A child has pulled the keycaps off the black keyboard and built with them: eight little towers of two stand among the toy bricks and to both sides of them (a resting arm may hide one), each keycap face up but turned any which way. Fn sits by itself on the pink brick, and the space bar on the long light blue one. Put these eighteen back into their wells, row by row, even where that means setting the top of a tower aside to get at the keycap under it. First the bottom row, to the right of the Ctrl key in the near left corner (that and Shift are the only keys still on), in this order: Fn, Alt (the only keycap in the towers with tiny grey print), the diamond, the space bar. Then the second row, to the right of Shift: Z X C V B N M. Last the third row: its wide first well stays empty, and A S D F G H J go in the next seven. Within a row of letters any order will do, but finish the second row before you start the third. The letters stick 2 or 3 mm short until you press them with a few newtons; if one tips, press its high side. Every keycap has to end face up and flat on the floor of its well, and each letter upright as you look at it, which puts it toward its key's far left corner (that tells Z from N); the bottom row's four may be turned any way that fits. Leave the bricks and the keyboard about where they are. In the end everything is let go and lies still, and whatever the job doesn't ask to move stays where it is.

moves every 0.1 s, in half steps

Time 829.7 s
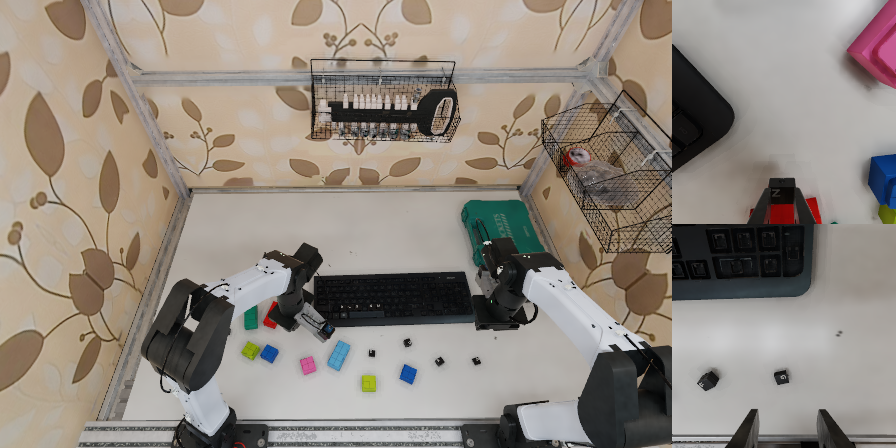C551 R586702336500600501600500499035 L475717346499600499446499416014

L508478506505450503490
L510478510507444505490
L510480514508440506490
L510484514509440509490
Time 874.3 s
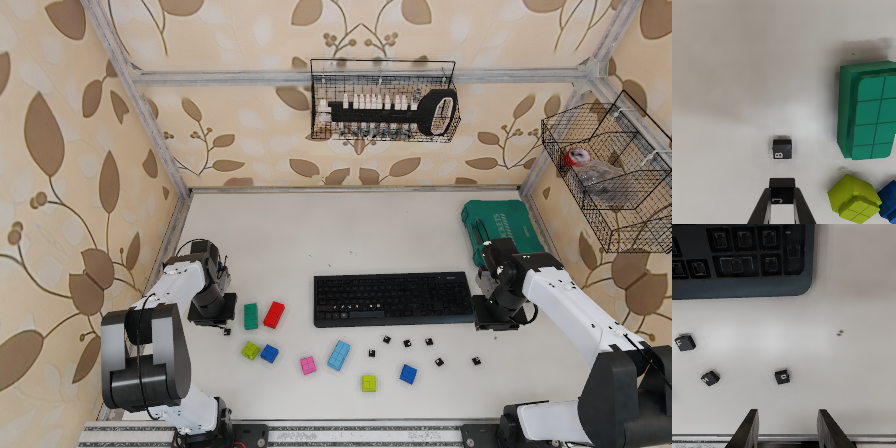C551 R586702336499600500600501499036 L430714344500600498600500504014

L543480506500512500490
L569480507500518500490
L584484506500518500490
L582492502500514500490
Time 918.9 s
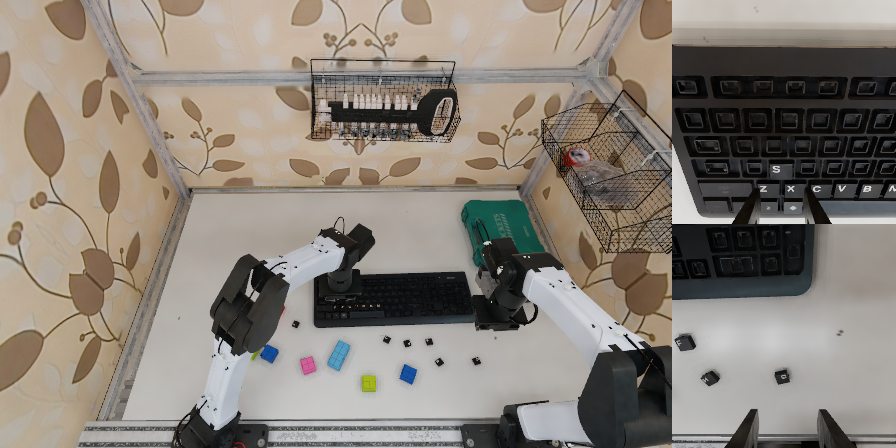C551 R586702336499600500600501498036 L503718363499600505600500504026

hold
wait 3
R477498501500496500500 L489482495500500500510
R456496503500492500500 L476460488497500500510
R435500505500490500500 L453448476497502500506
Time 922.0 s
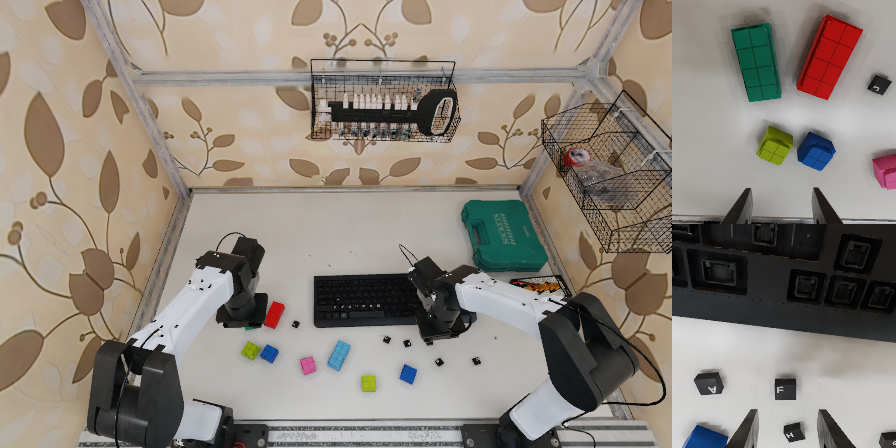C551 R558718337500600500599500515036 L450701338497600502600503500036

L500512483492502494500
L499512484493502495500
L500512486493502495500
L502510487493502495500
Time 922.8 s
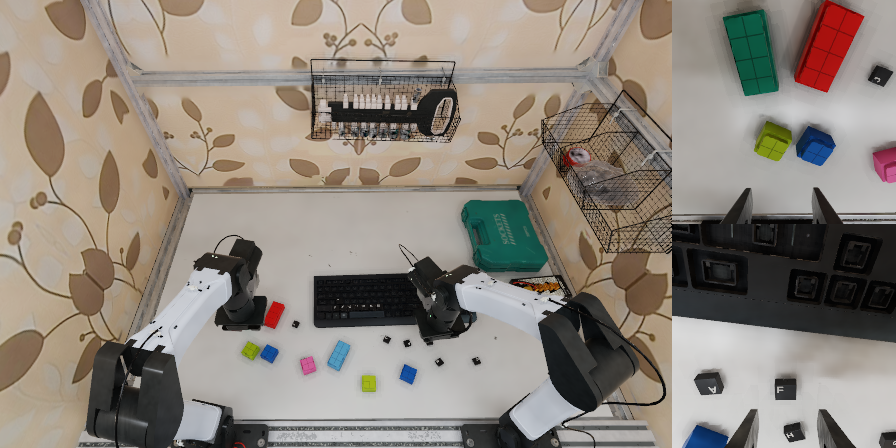C551 R558718337500600500599500515036 L450702336499600499600501499036

L500504497
hold
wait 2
R500508500500498500500
R498514499
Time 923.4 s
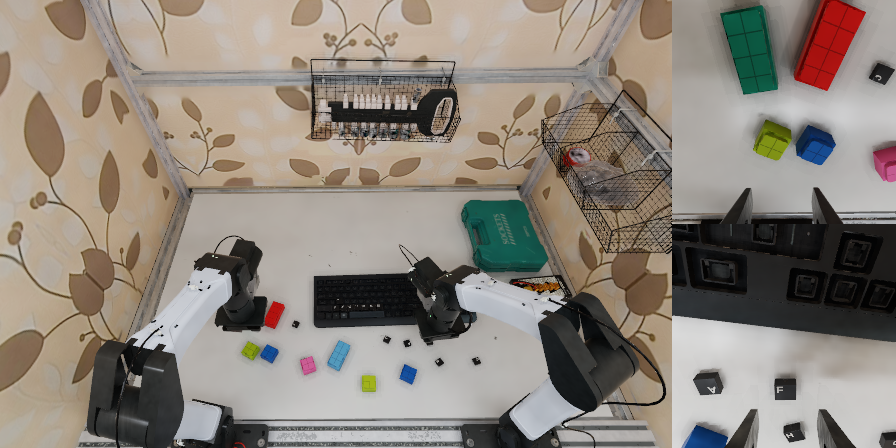C551 R558719337500600500599500515036 L450703336499600498600501499036

R497518500
R496520502
R497522505
R497522505
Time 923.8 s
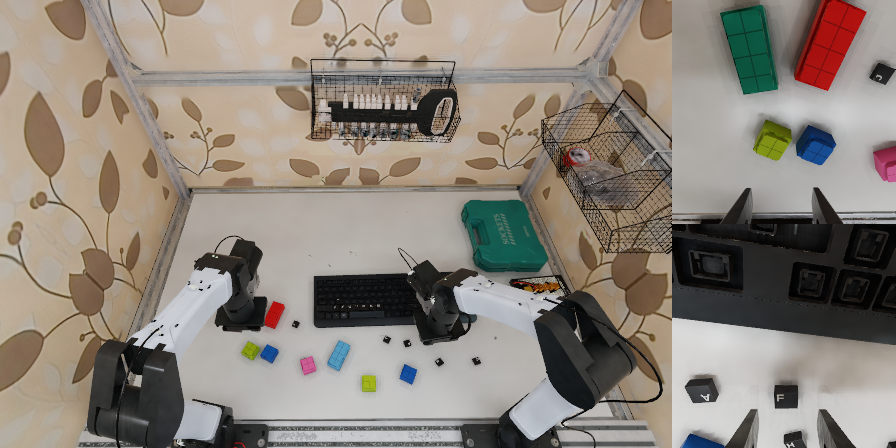C551 R558721336500600499599500515036 L450703336499600498600501499036

R497520505
R497514505
R497510505
R497506505
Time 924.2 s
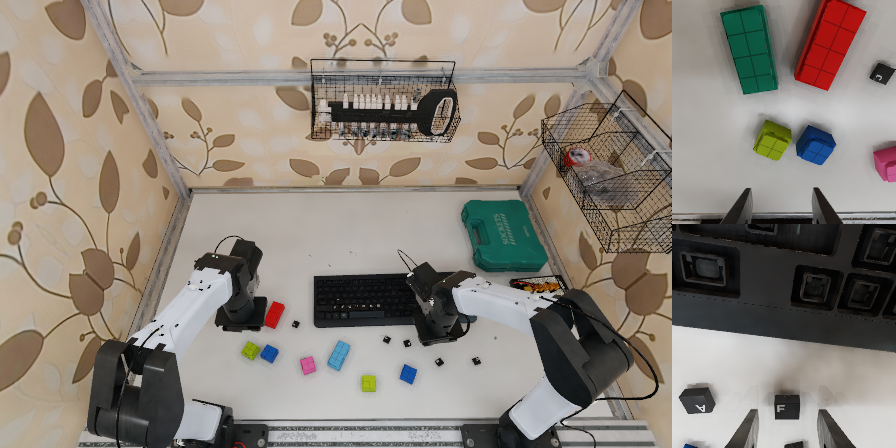C551 R558723336500600500599500515036 L450703336499600498600501499036

R498506503
R499506502
R499506502
R499504502
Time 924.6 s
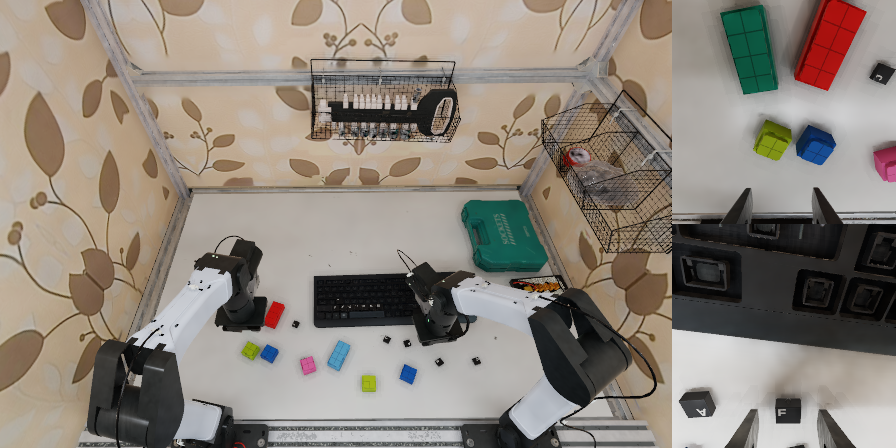C551 R558723337500600500599500516036 L450703336499600498600501499036

hold
hold
hold
hold
R500500500500498500464
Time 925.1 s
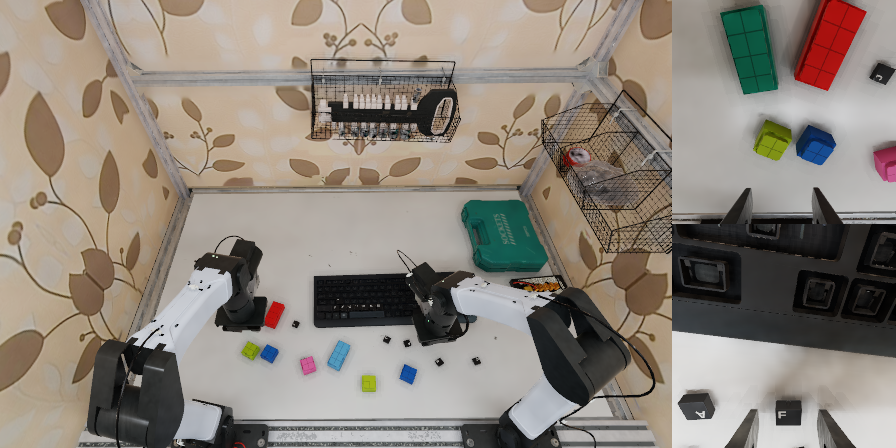C551 R558723337500600500599500516025 L450703336499600498600501499036

R500500500500498500464
R500500500500498500485
R500500500500498500487
R500500500500498500487
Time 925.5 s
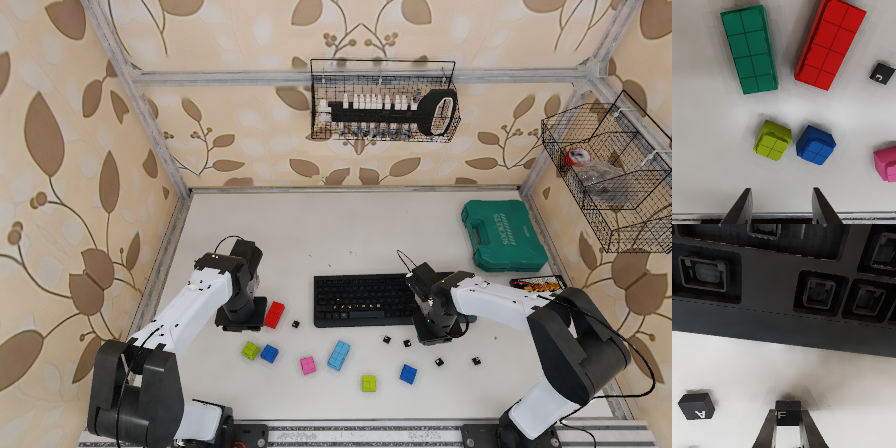C551 R558723337500600500599500516014 L450703336499600498600501499036

R500500500500498500487
R500474500
R500448500
R500448503
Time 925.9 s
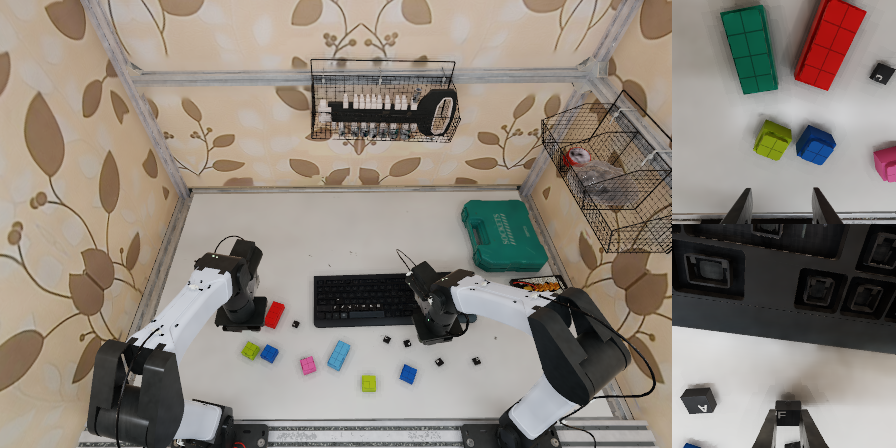C551 R558723337500600499599500517014 L450703336499600498600501499036

R499456504
R501472498
R502482497
R500482500
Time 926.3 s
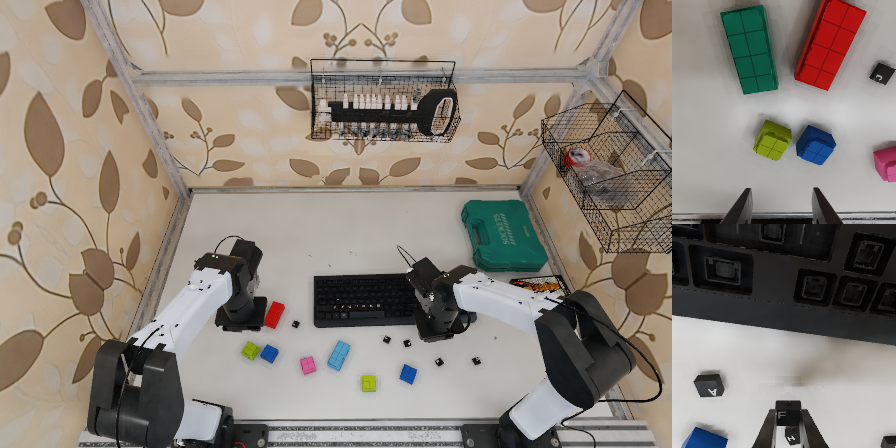C551 R558719337500600499599500517014 L450703336499600498600501499036

R499482502
R499484504
R498488506
R498494503
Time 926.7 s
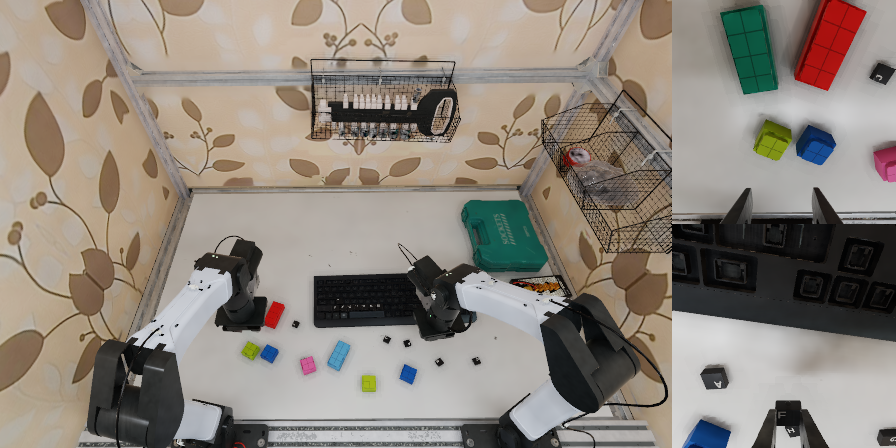C551 R558717337500600500599500517014 L450703336499600498600501499036

hold
hold
hold
R482484512504504498490
R465468522508506496490
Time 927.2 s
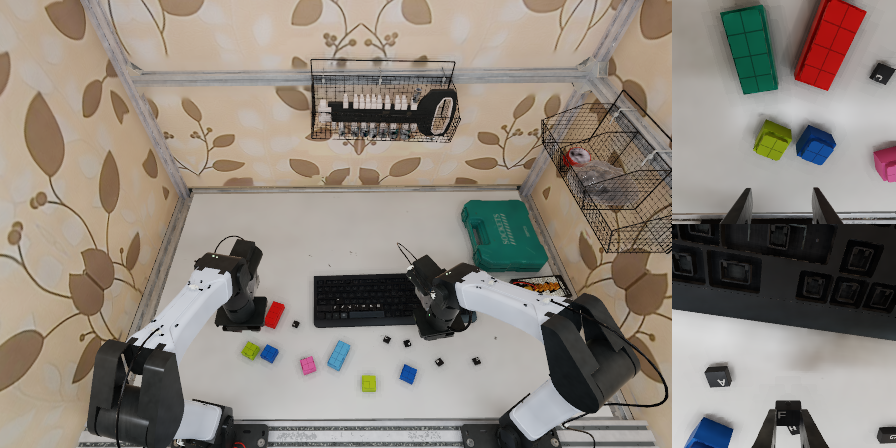C551 R556715338499600501599501517014 L450703336499600498600501499036

R442466537512508494490
R437480544510512490490
R441498542505514486490
R466508527502514487490
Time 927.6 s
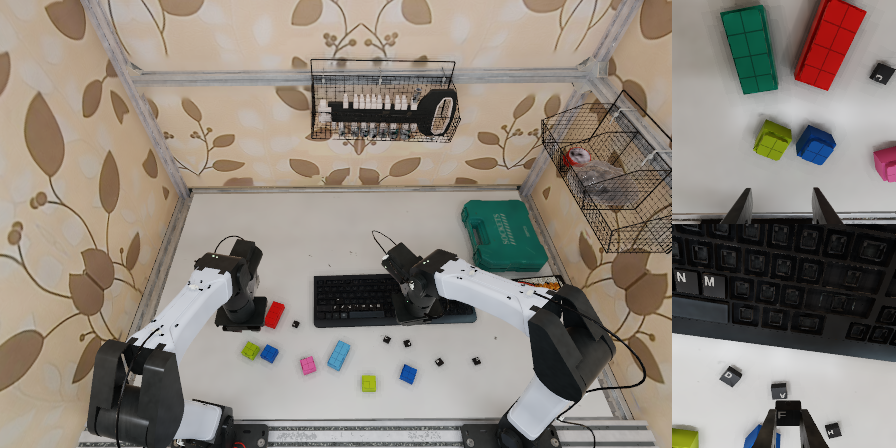C551 R544709344499600507599500516014 L450703336499600498600501499036

R465510529505514486490
R458510534505514486490
R442512544508514486490
R457514536506512487490
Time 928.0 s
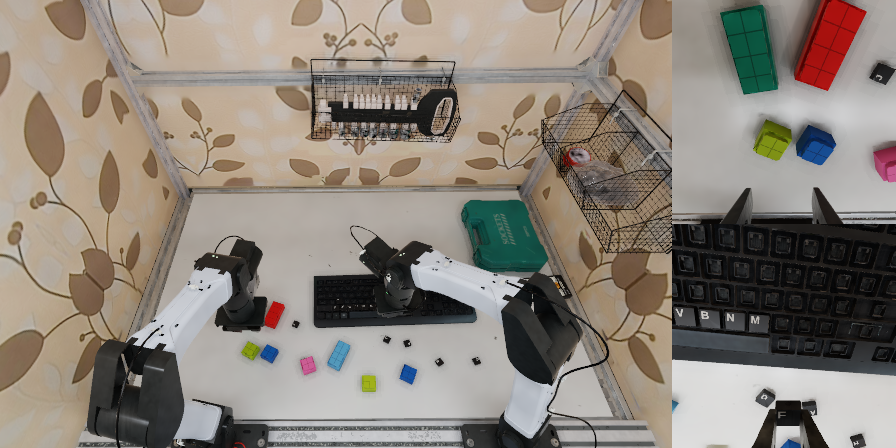C551 R533709351502599511599497512014 L450703336499600498600501499036

R461518534506512487490
R459520537508512486490
R443524545508512486490
R458526534506510487490
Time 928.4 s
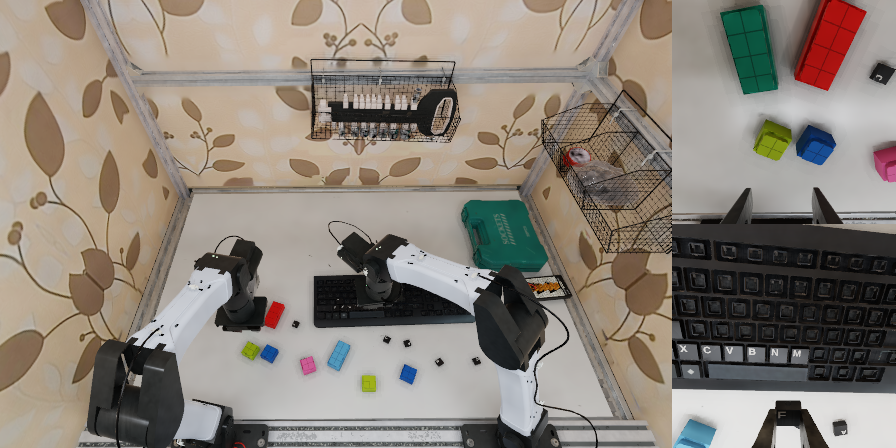C551 R523709357504599515599494509014 L450703336499600498600501499036

R466530530506512487490
R476530527508512486490
R470532532508512486490
R473534528506510487490
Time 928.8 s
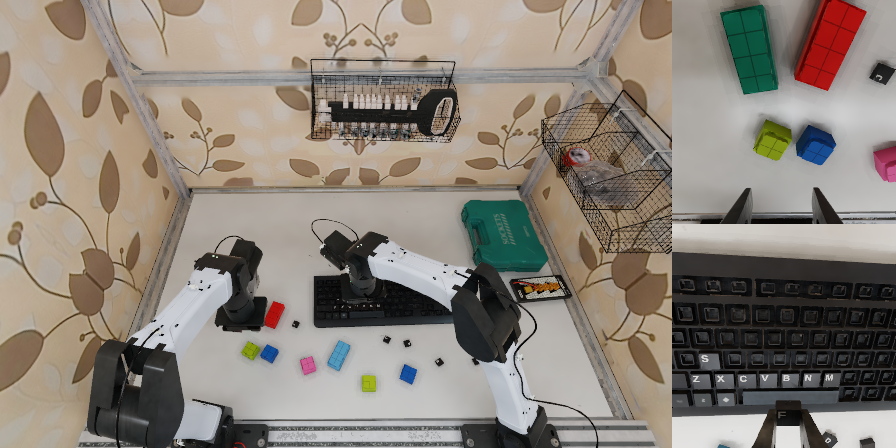C551 R516710361507598518600492505014 L450703336499600498600501499036

R482532522506508487490
R494532515506508487490
R498534513505508489490
R499536512505506489490
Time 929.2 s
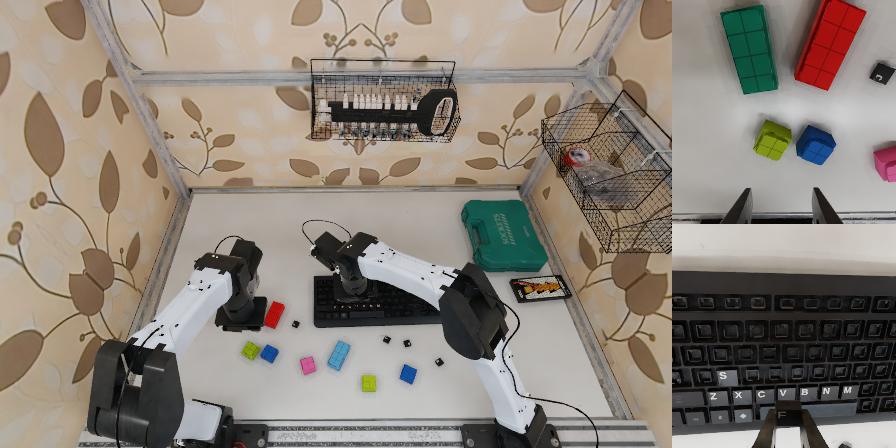C551 R513712363508598520600491503014 L450703336499600498600501499036

R498538513505506489490
R498538513505506489490
R497538515505506489490
R501534513504506491490
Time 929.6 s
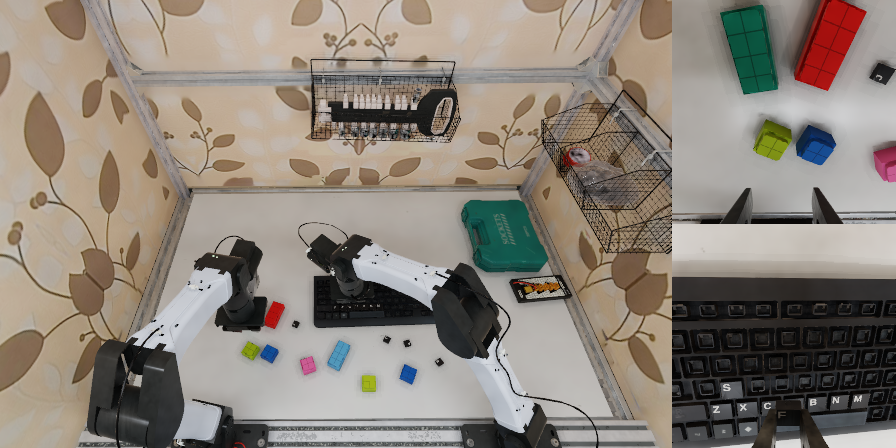C551 R511714364510597521599489502014 L450703336499600498600501499036

R505528511504506491490
R507526507503504492490
R507524507503504492490
R507524507503504492490
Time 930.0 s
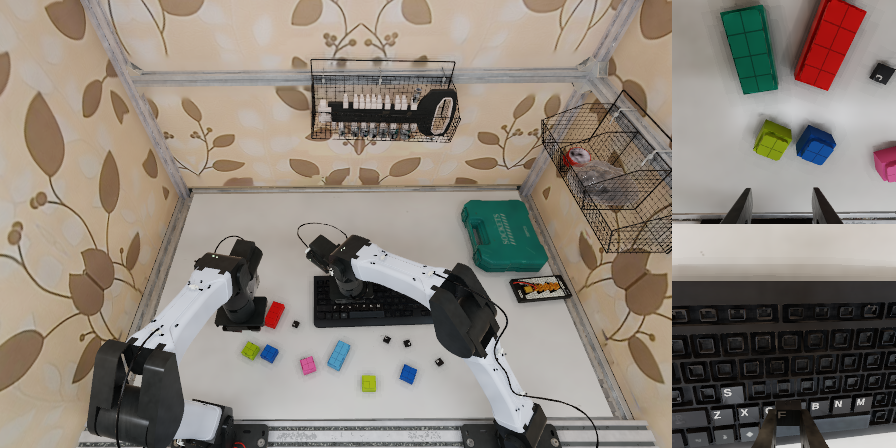C551 R511715364511597522599488501014 L450703336499600498600501499036

R508524506501504491490
R507522505502502494490
R503514502
R500504503
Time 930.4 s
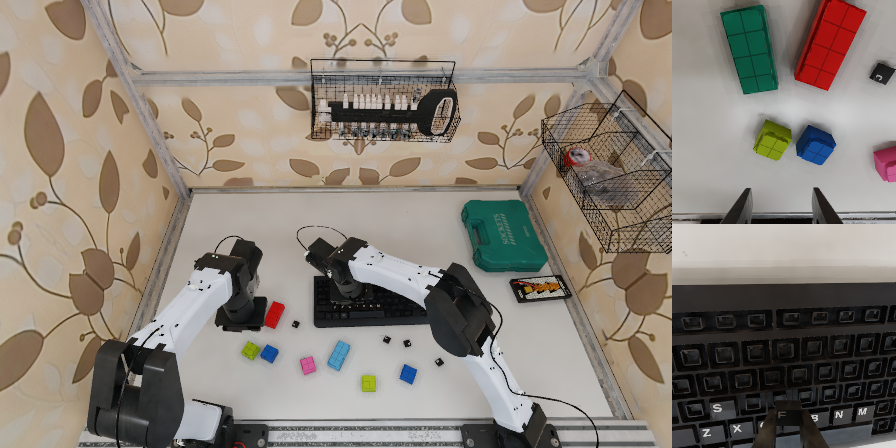C551 R512717365514597522599486499014 L450703336499600498600501499036

hold
hold
hold
hold
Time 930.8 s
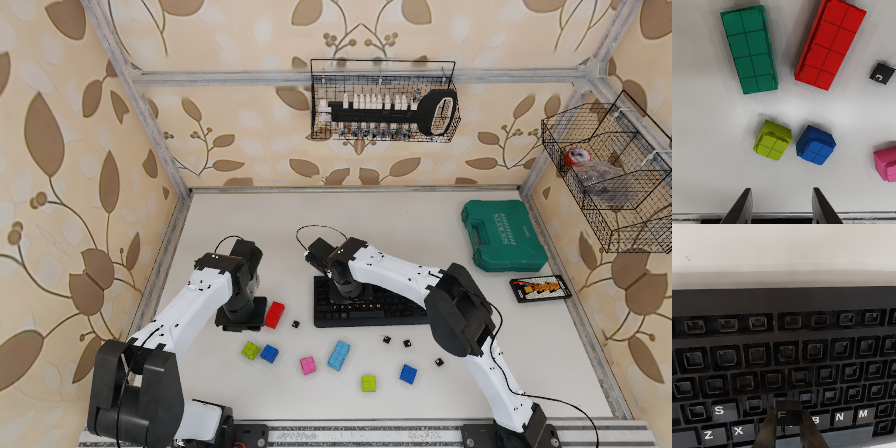C551 R512717365514596523599486499014 L450703336499600498600501499036

R502504497
R502504497
R502502497
hold
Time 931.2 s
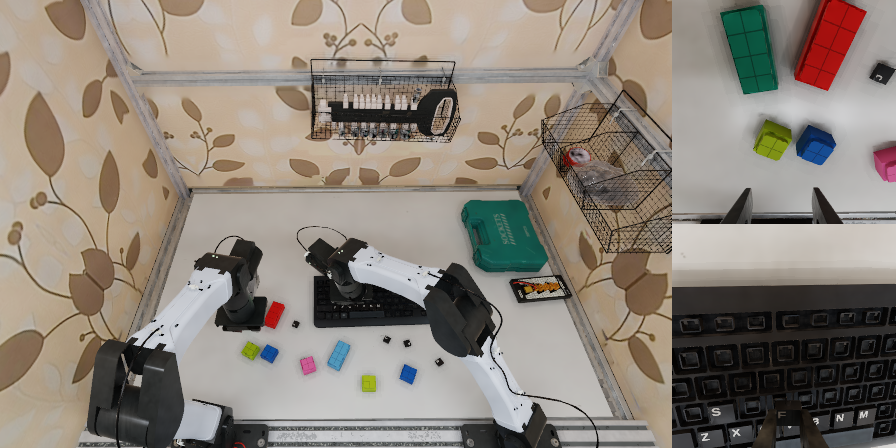C551 R512718365514596523599485499014 L450703336499600498600501499036

hold
R498504499500500500505
R498510499
R497512500
R497510500
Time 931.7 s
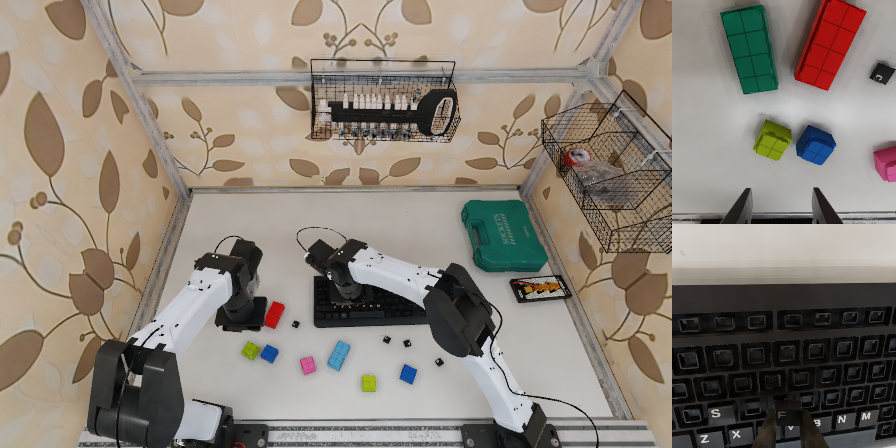C551 R512719365514596523599486499014 L450703336499600498600501499036

R497508500
R500506500
R500506500
R500506500
R500506500
R500506500
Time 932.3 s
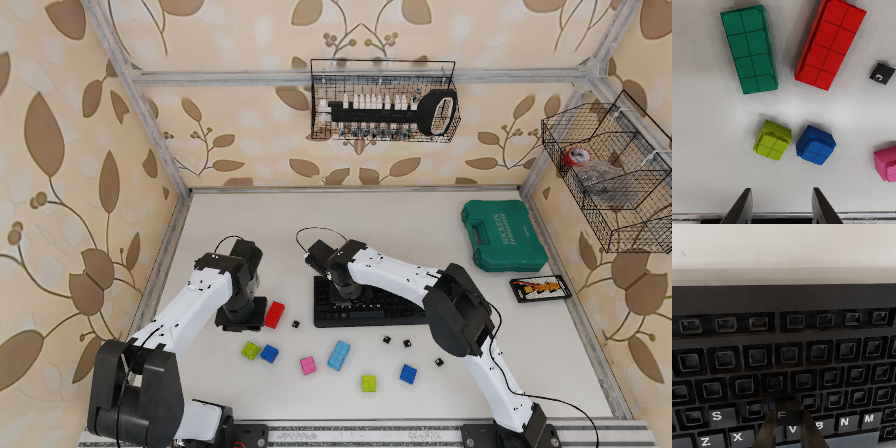C551 R512719365514596523599485499014 L450703336499600498600501499036

R500504500
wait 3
R497502498
R496504495
R495504494
